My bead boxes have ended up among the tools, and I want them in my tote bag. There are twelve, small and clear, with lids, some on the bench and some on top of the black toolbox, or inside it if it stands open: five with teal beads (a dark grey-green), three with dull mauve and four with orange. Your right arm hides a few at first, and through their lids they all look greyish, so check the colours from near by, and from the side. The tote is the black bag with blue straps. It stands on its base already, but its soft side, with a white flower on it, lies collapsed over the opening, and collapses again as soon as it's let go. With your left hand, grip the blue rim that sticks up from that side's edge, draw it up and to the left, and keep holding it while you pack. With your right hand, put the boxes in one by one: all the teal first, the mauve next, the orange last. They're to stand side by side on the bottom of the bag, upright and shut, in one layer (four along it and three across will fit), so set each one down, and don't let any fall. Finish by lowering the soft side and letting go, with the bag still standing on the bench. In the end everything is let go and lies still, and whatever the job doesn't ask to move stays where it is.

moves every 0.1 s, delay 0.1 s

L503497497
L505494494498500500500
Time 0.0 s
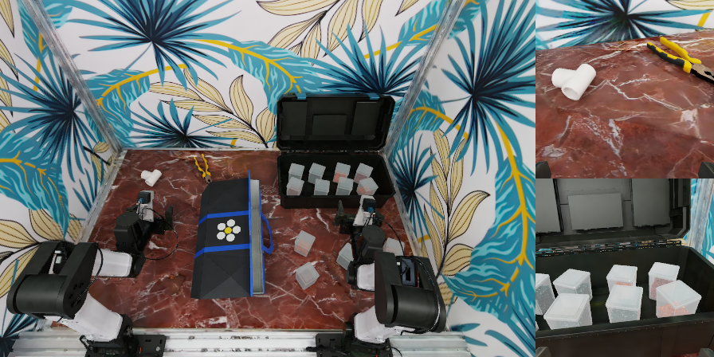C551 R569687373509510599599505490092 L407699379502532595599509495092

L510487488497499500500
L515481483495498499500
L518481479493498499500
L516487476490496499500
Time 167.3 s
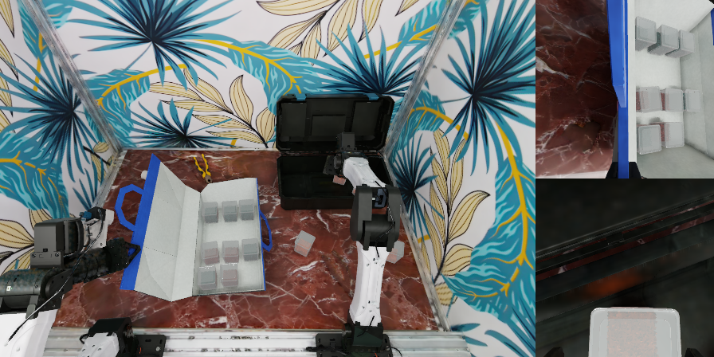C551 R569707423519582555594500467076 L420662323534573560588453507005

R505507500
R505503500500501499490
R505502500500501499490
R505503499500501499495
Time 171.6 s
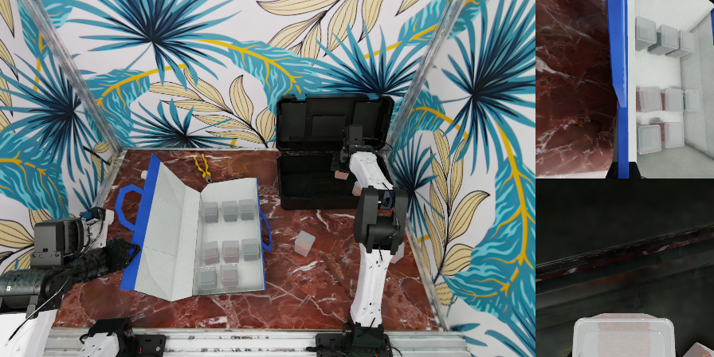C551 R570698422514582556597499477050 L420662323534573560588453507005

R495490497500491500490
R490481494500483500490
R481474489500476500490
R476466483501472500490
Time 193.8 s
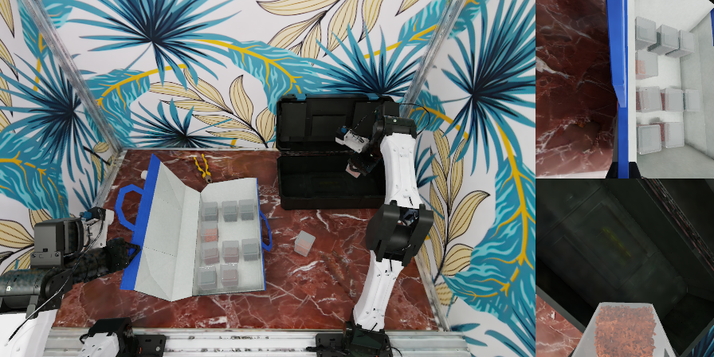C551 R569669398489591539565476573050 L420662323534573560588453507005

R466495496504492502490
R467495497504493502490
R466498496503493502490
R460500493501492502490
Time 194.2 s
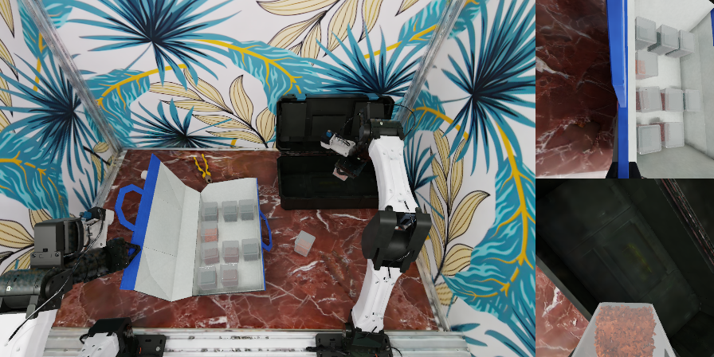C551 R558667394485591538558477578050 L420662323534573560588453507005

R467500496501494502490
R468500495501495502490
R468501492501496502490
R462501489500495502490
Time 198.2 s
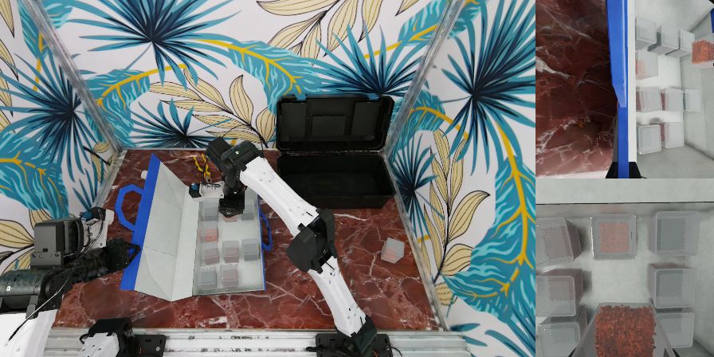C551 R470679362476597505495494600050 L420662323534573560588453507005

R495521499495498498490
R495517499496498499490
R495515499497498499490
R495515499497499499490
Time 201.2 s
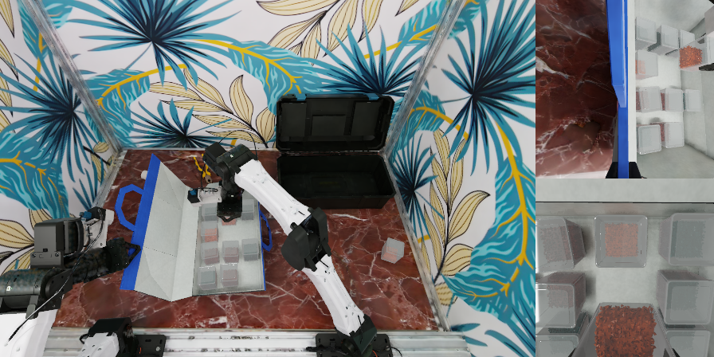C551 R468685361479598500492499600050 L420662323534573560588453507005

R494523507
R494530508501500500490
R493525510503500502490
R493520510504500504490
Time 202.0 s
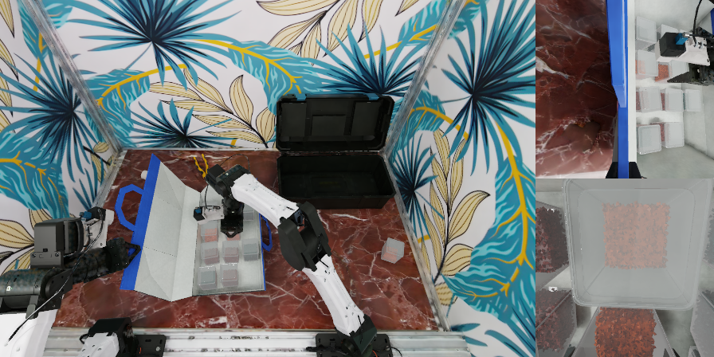C551 R469708360486599492492507599050 L420662323534573560588453507005

R495496510506501506490
R496496508505501504490
R497498507504501503490
R498498507503501503490
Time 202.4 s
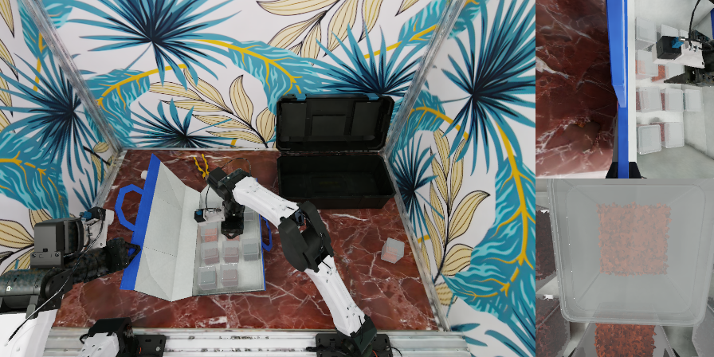C551 R469710360483598494492504600050 L420662323534573560588453507005

R499498506503501502490
R499498506502501502509
R499498506502501502500
R499498506
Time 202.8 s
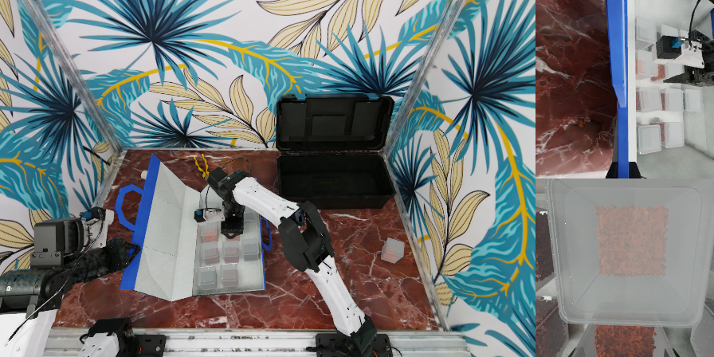C551 R469710360483598495492504600050 L420662323534573560588453507005

R500498505
R500498505
R500498504502500501514
R499498503501500501512
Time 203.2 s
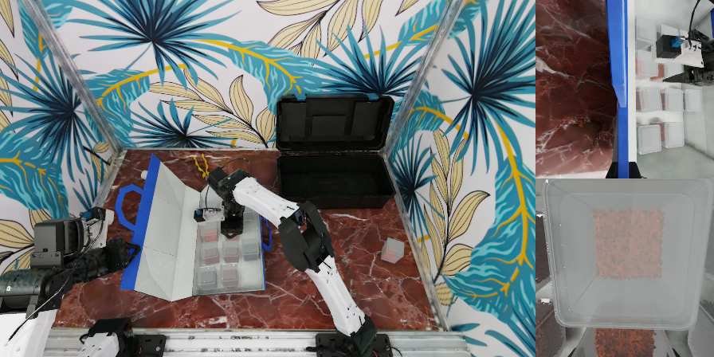C551 R468710361482598496492503600053 L420662323534573560588453507005

R500498501501500500506
R501497500
R501497500
R502498500
R502487500
R502478500
R505454500502502502500
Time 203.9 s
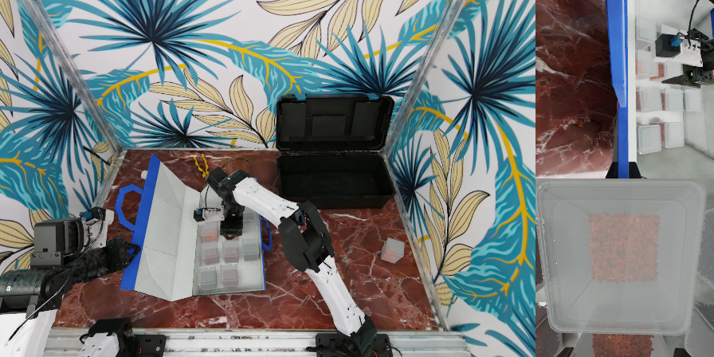C551 R468710361481598497492502600062 L420662323534573560588453507005

R508436501503503503500
R509447499502503502500
R508466498501503501500
R508491496498502498500
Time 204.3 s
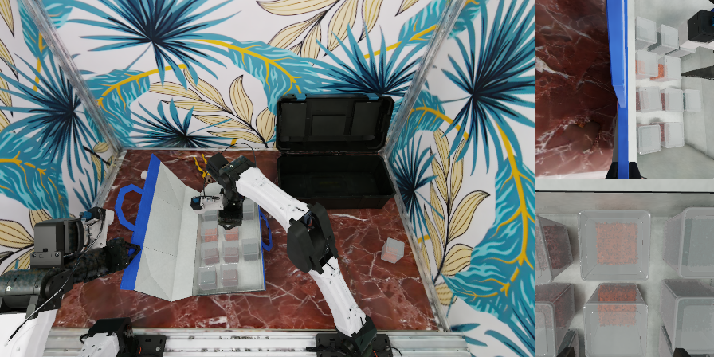C551 R468693362477597502493497600062 L420662323534573560588453507005

R506504495497502497500
R504506497497502497500
R503506499498502498500
R502506499498502498500
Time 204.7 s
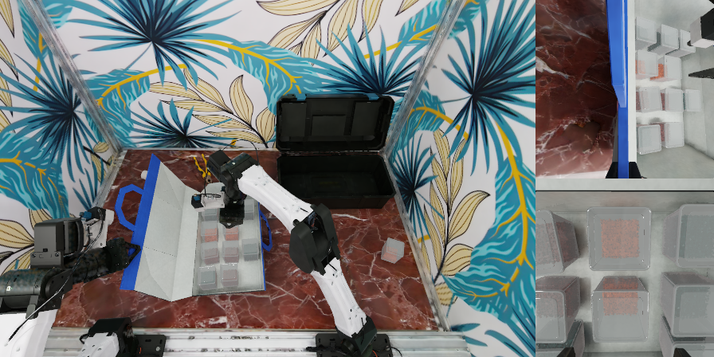C551 R469691361477597501493497600062 L420662323534573560588453507005

R501505500
R501505500
R500505501
R500505502
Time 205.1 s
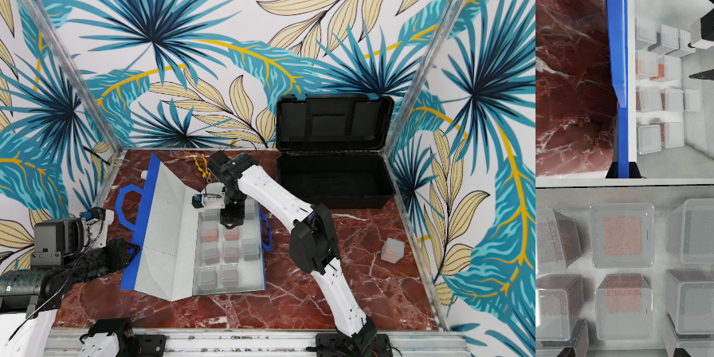C551 R470691361478598500495499600062 L420662323534573560588453507005

R500504502
R500504502
R499503501
hold
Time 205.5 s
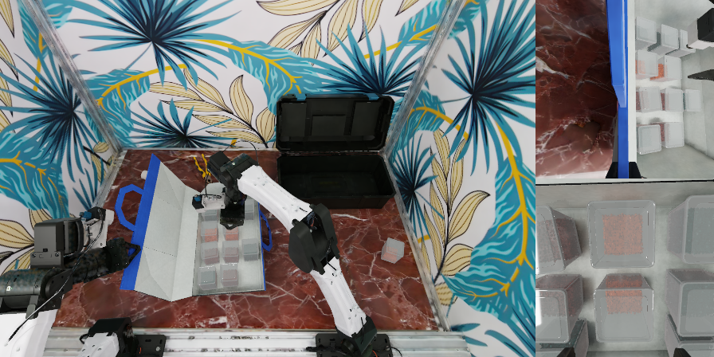C551 R470693361479598499495500600062 L420662323534573560588453507005

R499498501
R499498501
hold
hold
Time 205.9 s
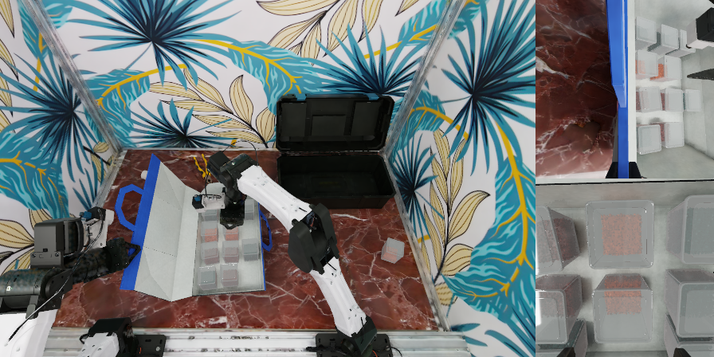C551 R470693361479598500495499600062 L420662323534573560588453507005

hold
R509486499500508501500
R517472498501516502500
R526467496500523502500
R531462494500527502500
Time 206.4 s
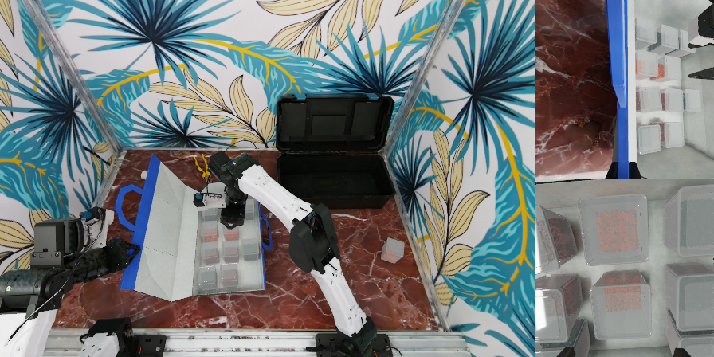C551 R471693361479598500500500600062 L420662323534573560588453507005

R531464494500529502525
R530472494499530501525
R530481492498530500513
R530486492497530499500
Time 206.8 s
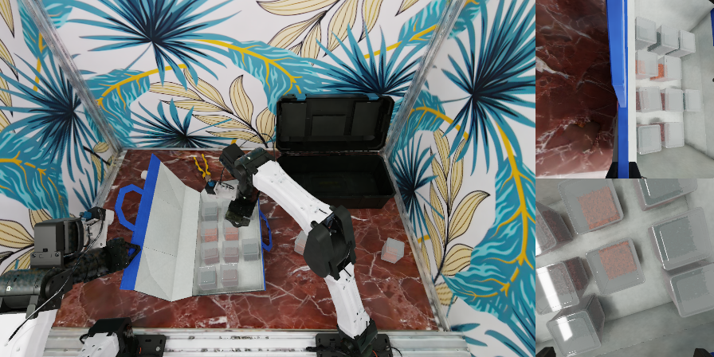C551 R479683361479598506526500597086 L420662323534573560588453507005

R530486493498530500500
R529485494499530500500
R530486494499530500500
R529487494499530500500
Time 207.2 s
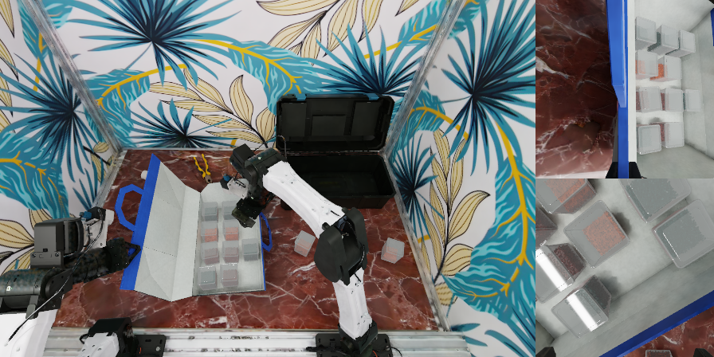C551 R489682359484599507555503583086 L420662323534573560588453507005

R529489494498531500500
R530490493498531500500
R530491492498530500500
R531491491498530499500
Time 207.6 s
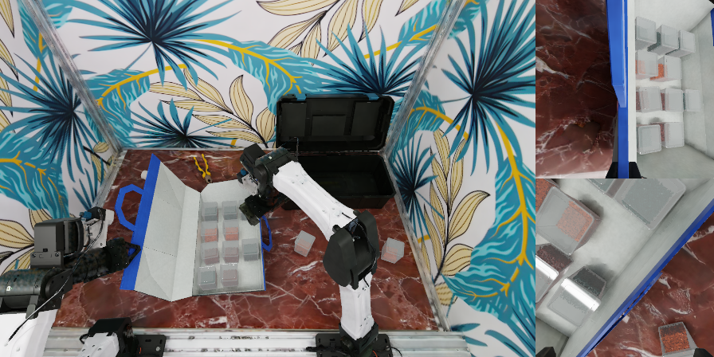C551 R496681358488599508577505563086 L420662323534573560588453507005

R530491492498530499500
R530492492498530499500
R531494491497530499500
R532495490497530499500
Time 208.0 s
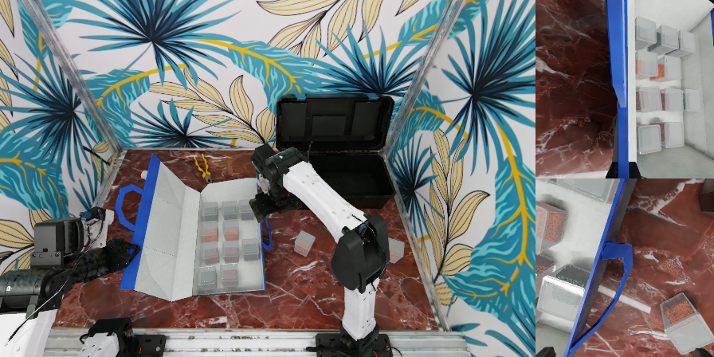C551 R504680357491599507592505538086 L420662323534573560588453507005

R531495490497530499500
R531496490498530498500
R530497490498530498500
R530499490498529498500
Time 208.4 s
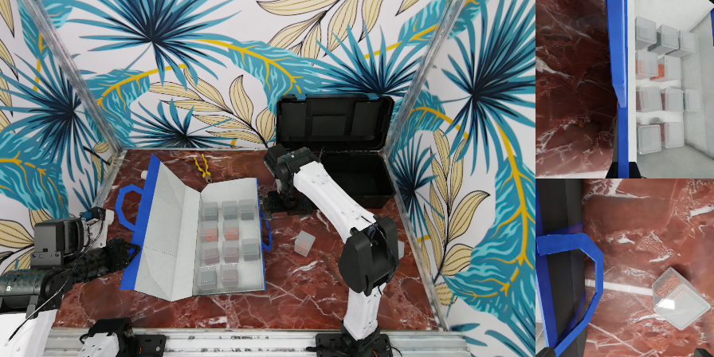C551 R512681355495600505599505510086 L420662323534573560588453507005

R531501490498529498500
R531503490498529498500
R530508490498530498500
R529511491498529498500
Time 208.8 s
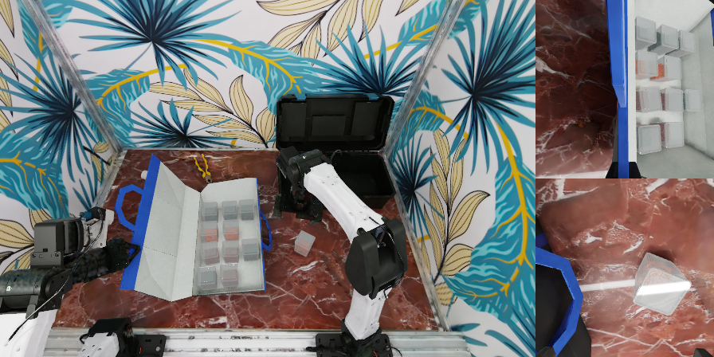C551 R520683354497600502599503485086 L420662323534573560588453507005

R520507493500521498500
R514508497502515499500
R509509498503510499500
R509511498503509499500
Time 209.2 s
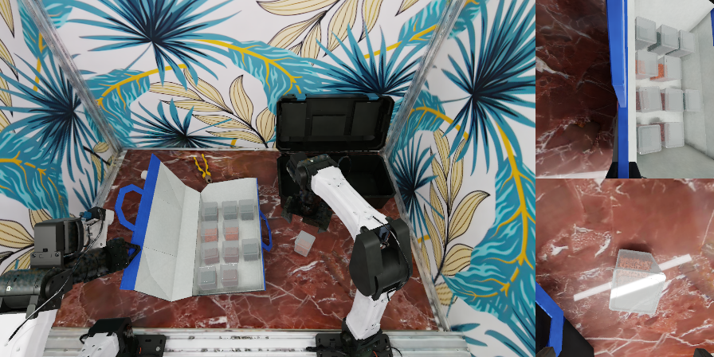C551 R527688352500600496592499461086 L420662323534573560588453507005

R509510499503508500500
R508507500504506500500
R507504500504505500500
R505503499504504500500
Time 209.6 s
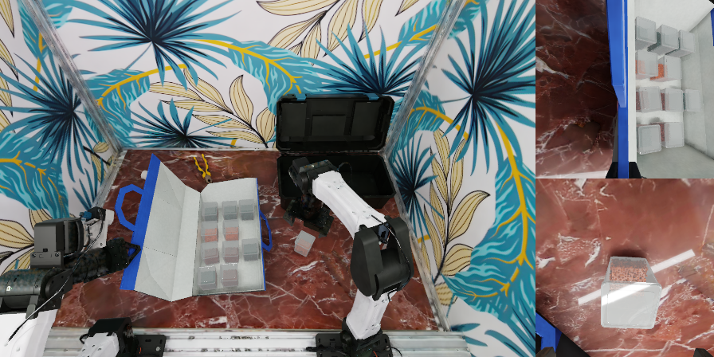C551 R528693351500600495589498454086 L420662323534573560588453507005

R505502499504504500500
R506503498504504500500
R506501498503504500500
R505498499504503500500
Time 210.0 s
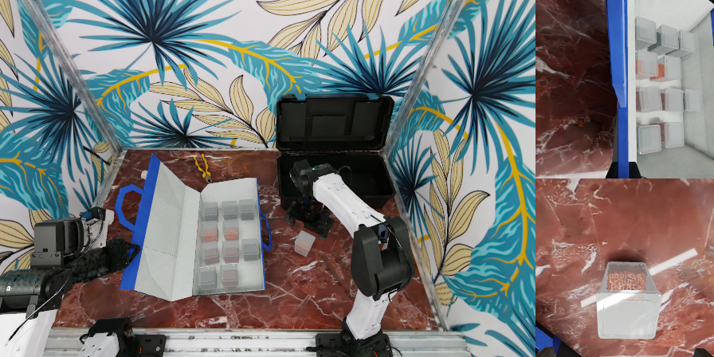C551 R529696351500600496587498451086 L420662323534573560588453507005

R504496499504502500500
R503496498503501500500
R503495497
R503495497
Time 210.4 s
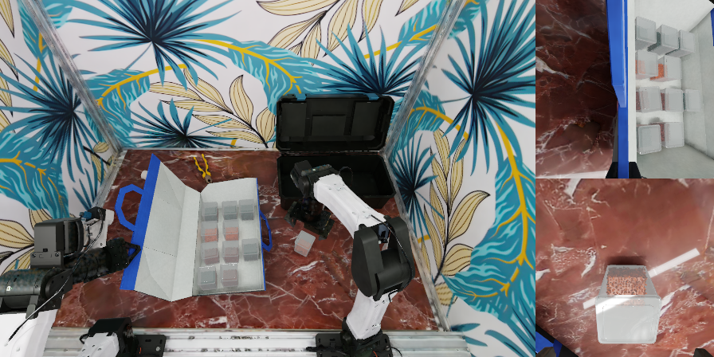C551 R529696352500600496587498450086 L420662323534573560588453507005

R503495497
R503497498
R502500500
R502502500
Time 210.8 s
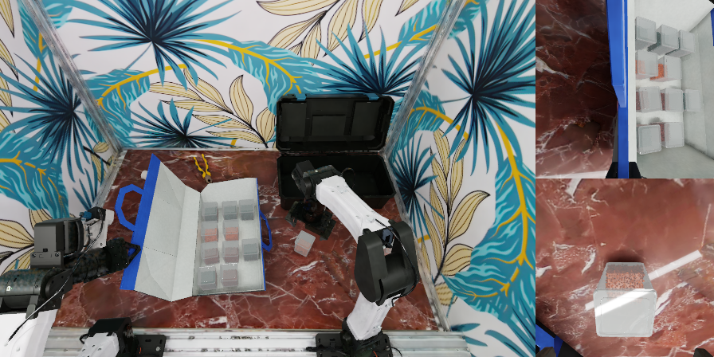C551 R530695351499600499586500450086 L420662323534573560588453507005

hold
hold
hold
hold
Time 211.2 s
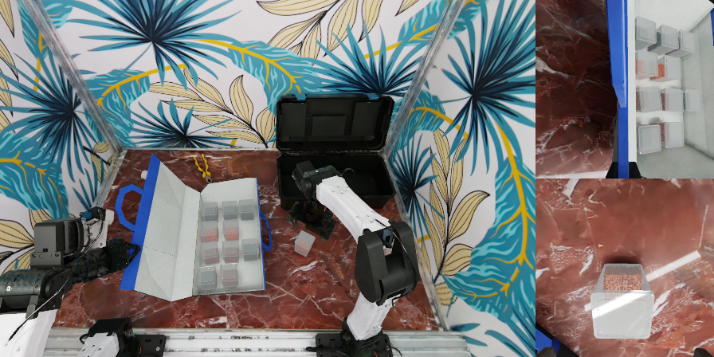C551 R530695351500600499586499450086 L420662323534573560588453507005

R498504503501500500500
R496508507503500500500
R496516506
R496523505
R496527503
R496528503500500501500
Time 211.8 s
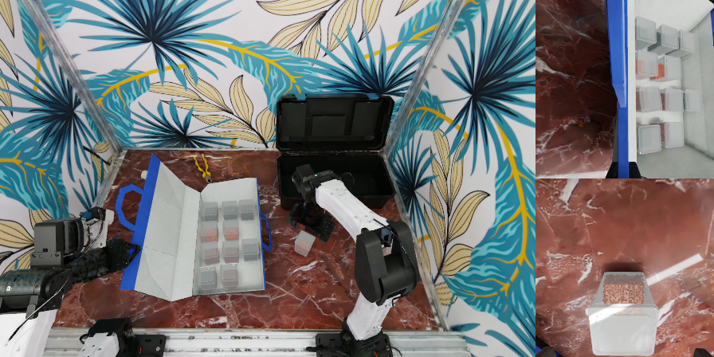C551 R530699351500600500586500449086 L420662323534573560588453507005

R497527503
R497526503499500500500
R496522502
R497518501
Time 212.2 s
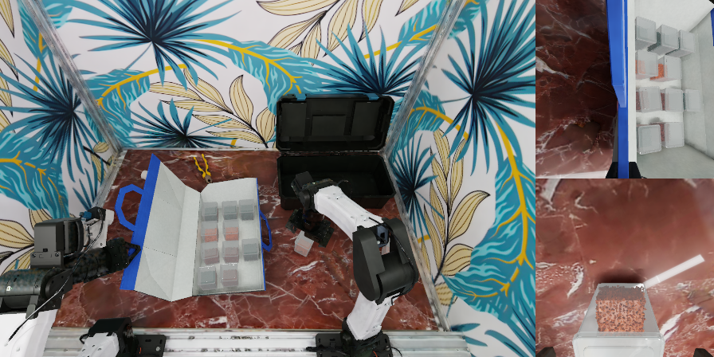C551 R531706351500600500586500449086 L420662323534573560588453507005

R497514500498500500492
R498511499498500500492
R497509499497500500483
R498508498497500500488
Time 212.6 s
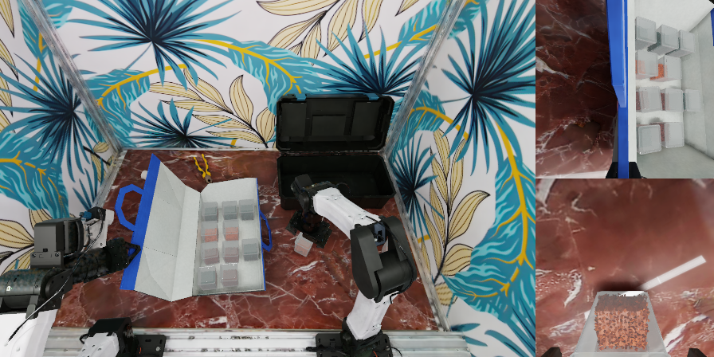C551 R530708351500600501586500449076 L420662323534573560588453507005

R498508498497499500494
R498507498
R498507498
R498506499
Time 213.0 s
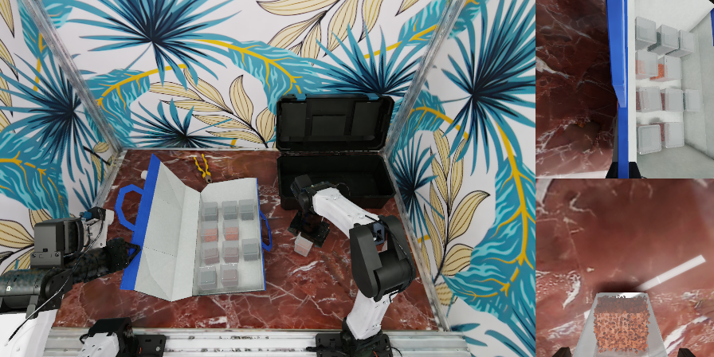C551 R530709351500600500586499449067 L420662323534573560588453507005

R498503499499499500474
R497501500500500500474
R498499500500500501486
R499499500500500501491
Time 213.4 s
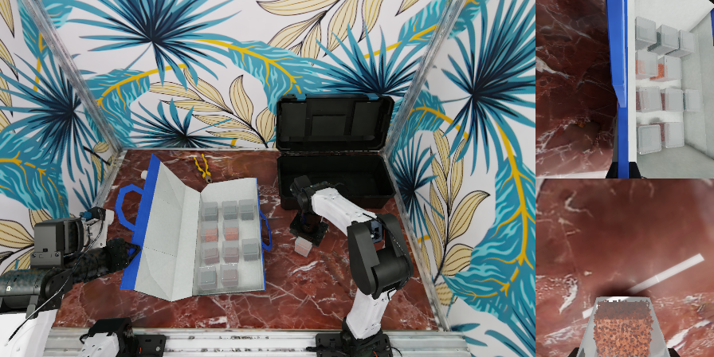C551 R530711351501600499586499449050 L420662323534573560588453507005

R499499500500500500491
R498499500500500500491
R499489500
R499479500
R494459503502494501490
R489441505505488501490
R490450503505488501490
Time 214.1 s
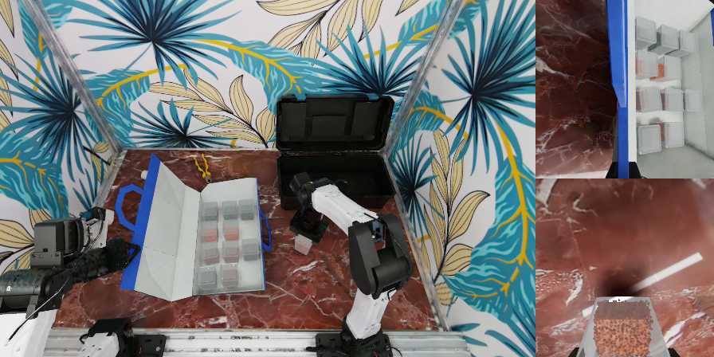C551 R530706353501600499586499450050 L420662323534573560588453507005

R495466496503491500490
R501482491500495499490
R503489493499497499490
R501489496
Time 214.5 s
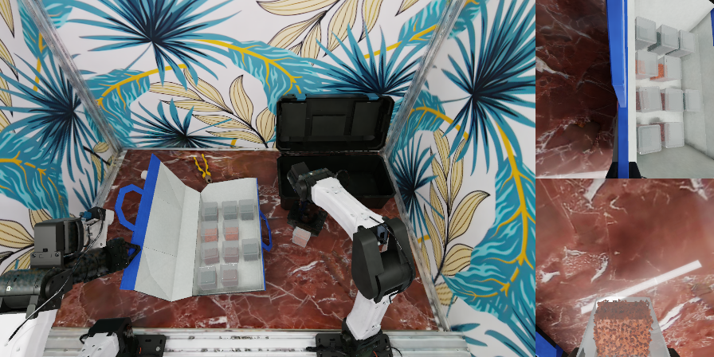C551 R528698353500600501590501456050 L420662323534573560588453507005

R500489499502498500490
R500489500503498500490
R499490501503499500490
R499493502
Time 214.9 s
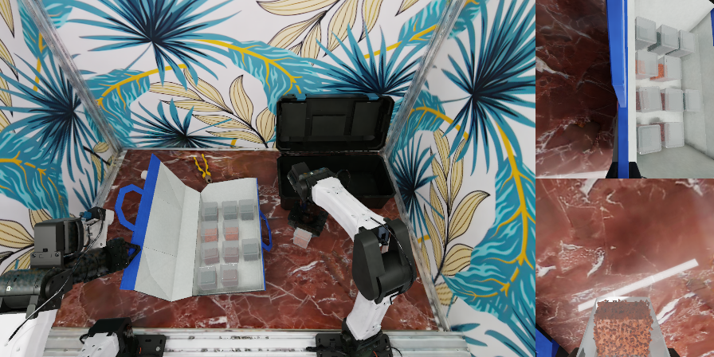C551 R528696352500600501590500457050 L420662323534573560588453507005

R500497502
hold
R502502500
R501502500
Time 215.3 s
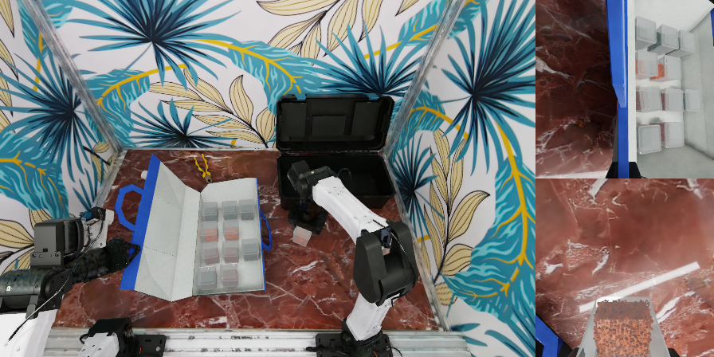C551 R527695353500600502591501458050 L420662323534573560588453507005

R501502500
hold
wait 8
R500502499
hold
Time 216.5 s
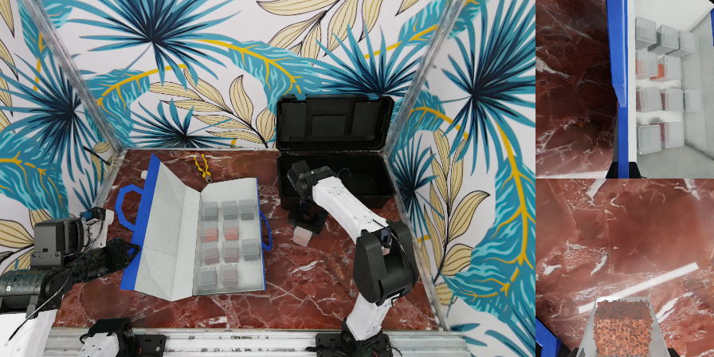C551 R528695353500600503591501458050 L420662323534573560588453507005

hold
R494483502502492500490
R487465505505484500490
R481448510508477501490
R480439511510473501490
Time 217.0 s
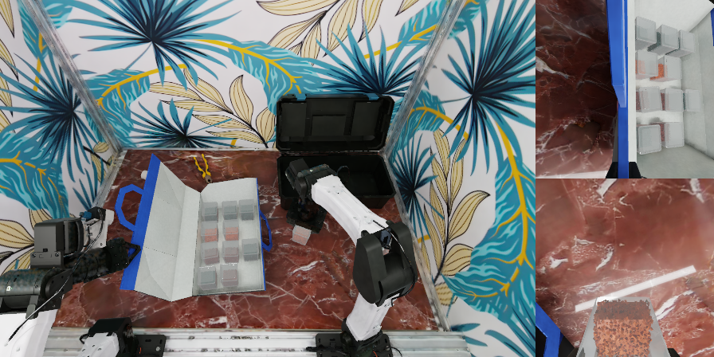C551 R525690354500600505594502465050 L420662323534573560588453507005

R482450506508472499490
R484462501505471497490
R484476499503471496490
R483484501503470496490
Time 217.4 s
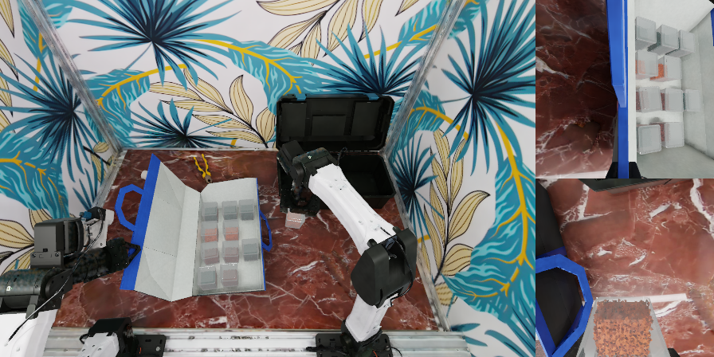C551 R519674356495599515599506491050 L420662323534573560588453507005

R481493503503470496490
R480496504503470496490
R478497505504470496490
R477496507505470497490
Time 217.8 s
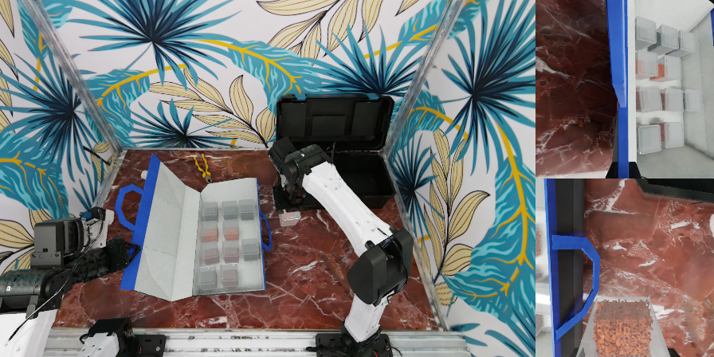C551 R513671356494598516598503519050 L420662323534573560588453507005

R477496507505469497490
R476496508506469497490
R475496509506469498490
R474497509506469498490
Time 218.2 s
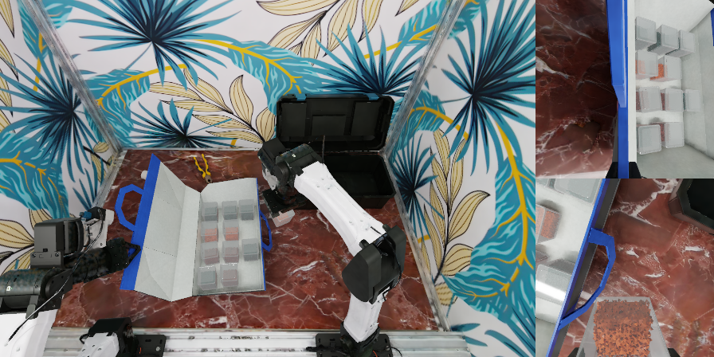C551 R508671356493598517588498547050 L420662323534573560588453507005

R473497510506470499490
R473496510507470499490
R472496510507469499490
R471495510507469500490
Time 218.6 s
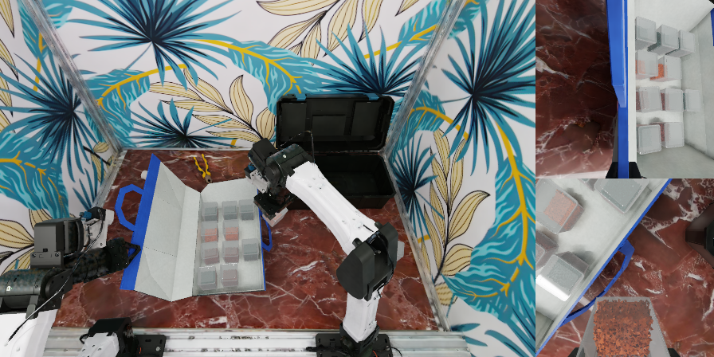C551 R502670356491598518572494569050 L420662323534573560588453507005

R470496510506469500490
R470496510506469500490
R470497509506469500490
R470497507505468500490
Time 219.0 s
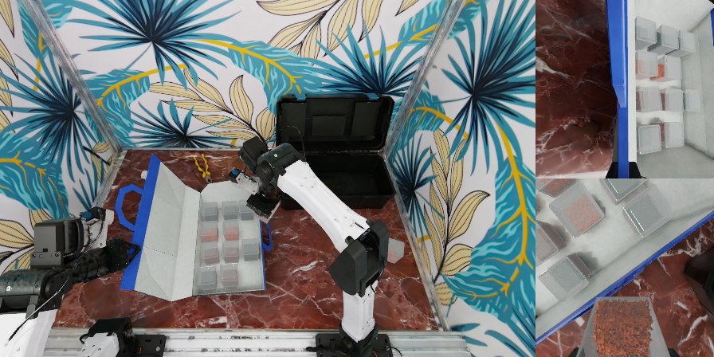C551 R496669358488597520549488586050 L420662323534573560588453507005

R470497506505468500490
R469498505504468500490
R470508506501470498490
R472515507499474497490
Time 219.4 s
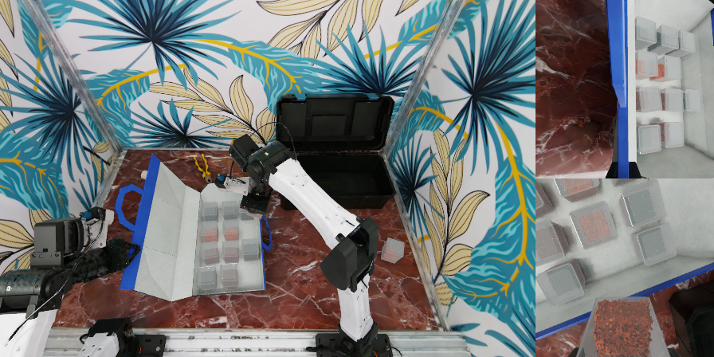C551 R489669360485596522522482596050 L420662323534573560588453507005

R477518506498480497490
R484519502496485496490
R489515500496488497490
R490512500496491498490
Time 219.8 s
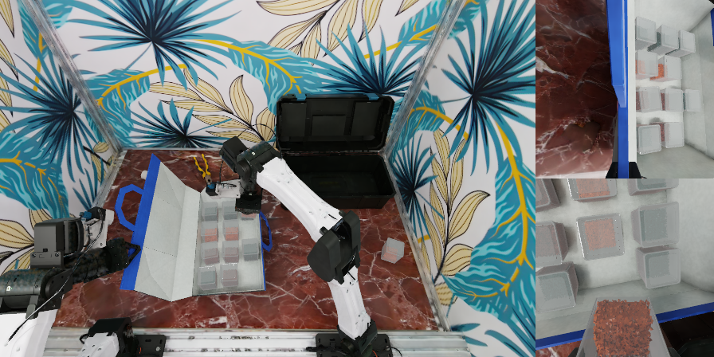C551 R484674362487598518504483598050 L420662323534573560588453507005

R492512500496493498490
R492512500496494498490
R492512500496495498490
R493512500496495498490
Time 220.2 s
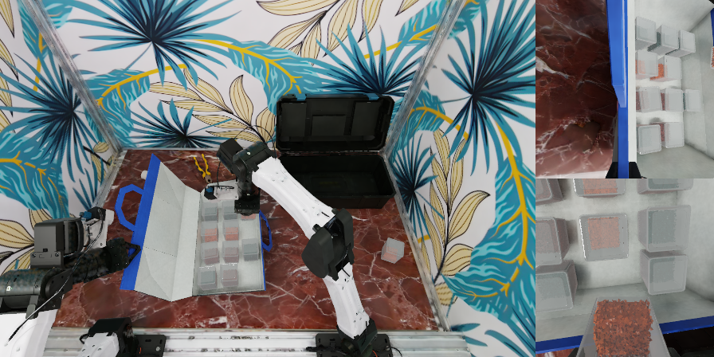C551 R483677363490598515498485599050 L420662323534573560588453507005

R493511500496495498490
R494509500497496499490
R495506499497497499490
R495504499498497500490
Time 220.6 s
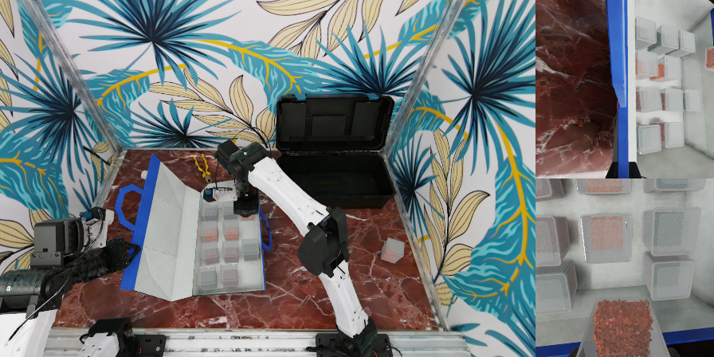C551 R483680363492599512495487599050 L420662323534573560588453507005

R495503499498498500490
R495504499
R495504499
R496504499
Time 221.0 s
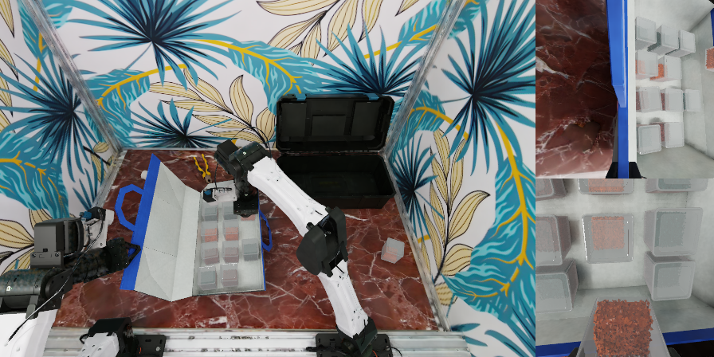C551 R483680363492599512494488599050 L420662323534573560588453507005

R497503499
R498500499
R498499499
R498499499
